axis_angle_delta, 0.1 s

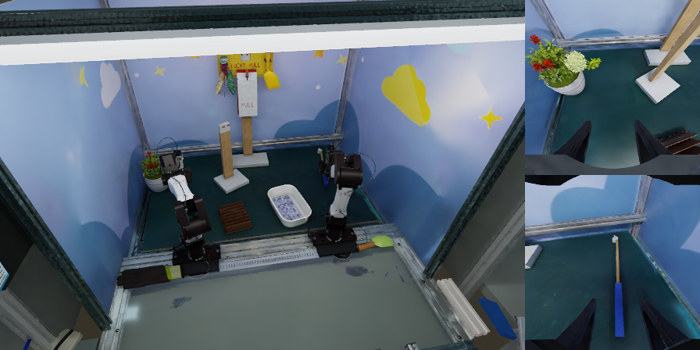R 385 -391 122, 87 -18 -46, -20 -98 -1, 60. L 300 345 211, 81 -7 -58, -8 -100 0, 59. Camera -795 143 1051, 77 -12 -62, -15 -99 0

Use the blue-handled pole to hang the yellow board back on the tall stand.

right position: -0.1 0.2 -0.1; rotation: -0.30 0.94 -0.15 1.4; gripper: 6.0
left position: 0.0 0.0 0.0; gripper: 5.9
